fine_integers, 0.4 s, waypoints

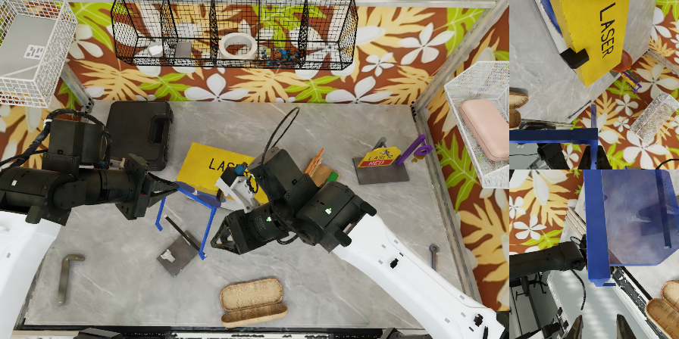R 198 53 284, -18 76 -63, 38 -53 -75, 28. L 303 155 291, 30 -67 -68, 73 -30 62, 5. Camera 66 -2 834, 46 -1 -89, 1 -100 1
19779,5271,28418,-21838,-5366,-150,2757,30301,15520,29115,20369,11035,-816,451

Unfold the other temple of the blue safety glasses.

21199,1135,31054,-21990,-5634,-1067,2806,28109,14934,28079,22801,7418,-107,0
